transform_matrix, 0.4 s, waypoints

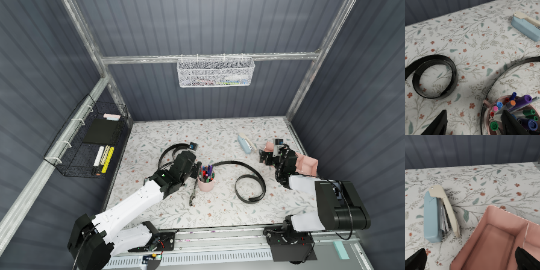R 386 -306 105, 91 2 -41, 0 -100 -6, 94. L 287 106 197, 74 -29 -61, -39 -92 -4, 56. Camera -121 69 871, 64 -1 -76, -4 -100 -2
right matrix: 0.416 0.001 0.910 0.386 -0.051 -0.998 0.024 -0.306 0.908 -0.056 -0.415 0.105; gripper: 0.094
left matrix: 0.548 -0.389 0.741 0.287 -0.264 -0.921 -0.287 0.106 0.793 -0.038 -0.607 0.197; gripper: 0.056

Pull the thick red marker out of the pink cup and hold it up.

left matrix: 0.633 -0.476 0.611 0.251 -0.347 -0.879 -0.326 0.061 0.693 -0.006 -0.721 0.191; gripper: 0.038
